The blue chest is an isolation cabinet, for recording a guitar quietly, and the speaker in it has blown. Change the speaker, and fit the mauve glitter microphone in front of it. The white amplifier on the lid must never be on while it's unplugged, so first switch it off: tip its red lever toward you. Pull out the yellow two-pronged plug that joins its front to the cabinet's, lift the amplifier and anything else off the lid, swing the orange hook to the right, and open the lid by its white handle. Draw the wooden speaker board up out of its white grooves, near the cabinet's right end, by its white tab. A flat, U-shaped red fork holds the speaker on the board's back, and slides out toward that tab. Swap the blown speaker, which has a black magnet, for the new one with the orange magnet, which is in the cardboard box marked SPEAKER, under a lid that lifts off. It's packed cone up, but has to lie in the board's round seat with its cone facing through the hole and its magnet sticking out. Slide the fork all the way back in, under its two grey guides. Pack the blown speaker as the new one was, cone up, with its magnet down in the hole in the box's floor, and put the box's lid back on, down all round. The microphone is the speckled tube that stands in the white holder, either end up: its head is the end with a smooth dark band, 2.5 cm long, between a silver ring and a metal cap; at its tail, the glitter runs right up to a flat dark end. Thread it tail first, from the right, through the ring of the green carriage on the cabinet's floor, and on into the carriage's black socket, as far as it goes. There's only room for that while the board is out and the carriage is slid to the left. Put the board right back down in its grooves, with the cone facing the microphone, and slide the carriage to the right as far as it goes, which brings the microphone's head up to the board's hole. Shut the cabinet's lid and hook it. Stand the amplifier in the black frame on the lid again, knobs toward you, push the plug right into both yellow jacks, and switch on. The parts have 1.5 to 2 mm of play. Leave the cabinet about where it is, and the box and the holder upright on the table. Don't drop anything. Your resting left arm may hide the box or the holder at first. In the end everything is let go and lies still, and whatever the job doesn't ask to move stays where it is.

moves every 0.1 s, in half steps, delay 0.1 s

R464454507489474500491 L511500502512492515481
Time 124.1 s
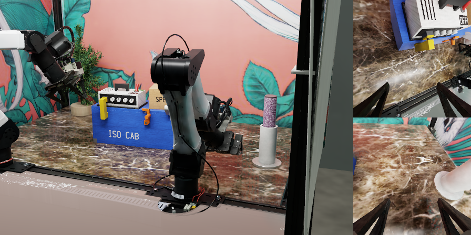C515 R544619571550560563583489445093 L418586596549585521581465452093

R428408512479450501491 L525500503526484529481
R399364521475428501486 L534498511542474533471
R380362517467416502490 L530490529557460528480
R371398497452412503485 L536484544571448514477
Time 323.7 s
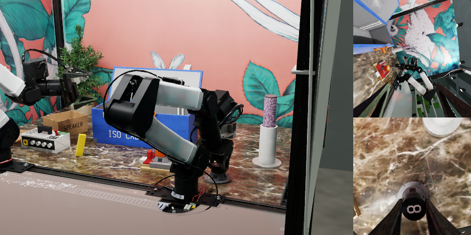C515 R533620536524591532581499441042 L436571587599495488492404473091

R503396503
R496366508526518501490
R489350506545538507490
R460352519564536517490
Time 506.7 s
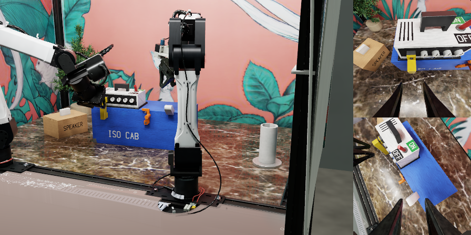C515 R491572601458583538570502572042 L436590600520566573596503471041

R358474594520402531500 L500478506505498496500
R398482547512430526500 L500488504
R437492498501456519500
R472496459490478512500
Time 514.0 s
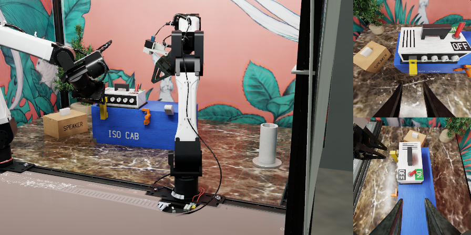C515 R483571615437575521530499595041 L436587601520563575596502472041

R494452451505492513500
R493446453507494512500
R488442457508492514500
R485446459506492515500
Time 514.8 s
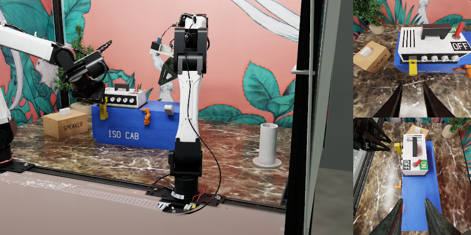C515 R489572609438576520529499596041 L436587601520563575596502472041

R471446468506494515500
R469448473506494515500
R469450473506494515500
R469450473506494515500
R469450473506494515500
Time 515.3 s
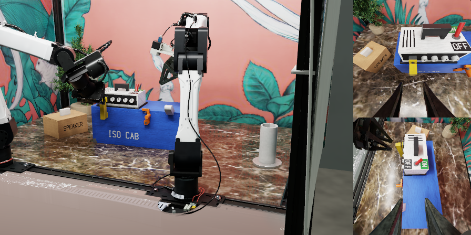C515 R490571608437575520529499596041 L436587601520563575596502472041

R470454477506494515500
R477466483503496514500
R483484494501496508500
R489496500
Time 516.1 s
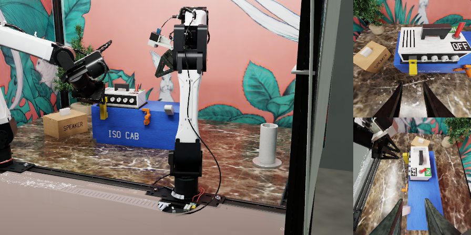C515 R486564605432571520527498596041 L436587601520563575596502472041

R502508506
R502508506
R502508506
R501508504
R501506504
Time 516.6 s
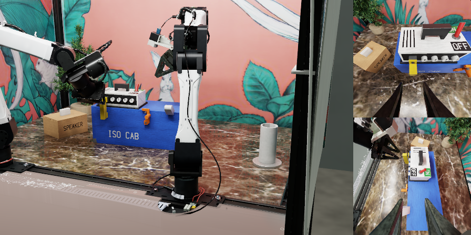C515 R486564605432571520527498596041 L436587601520563575596502472041

R503502501
hold
hold
hold
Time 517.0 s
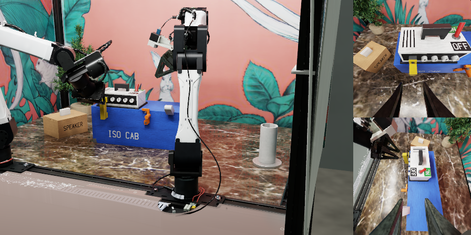C515 R486564605432571520527499596041 L436587601520563575596502472041

hold
hold
hold
hold
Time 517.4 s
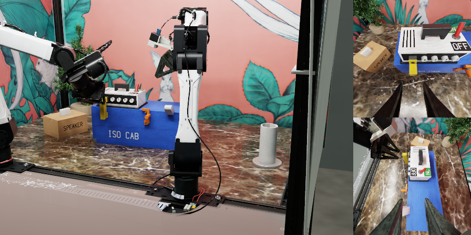C515 R486564605432571520527499596041 L436587601520563575596502472041

hold
hold
hold
hold
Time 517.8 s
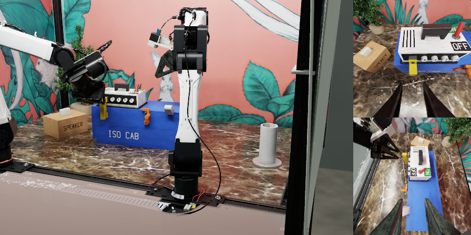C515 R486564605432571520527498596041 L436587601520563575596502472041

done
